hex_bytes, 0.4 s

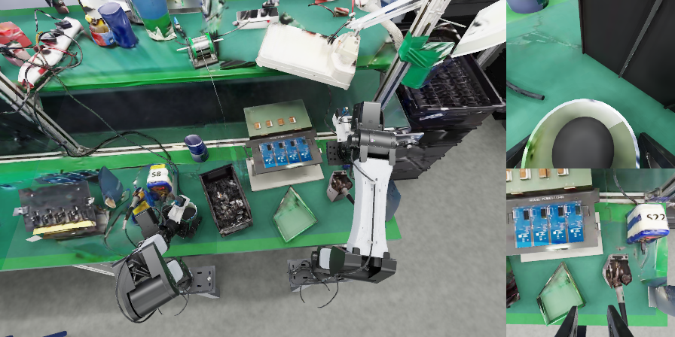R 226 675 404, -5 89 45, 100 1 9, 29. L -264 963 325, 38 63 68, 88 -1 -48, 94. Camera 980, -2 88 47, 100 2 0

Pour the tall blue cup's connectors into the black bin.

800800800800800800B029088606B87C278575D009
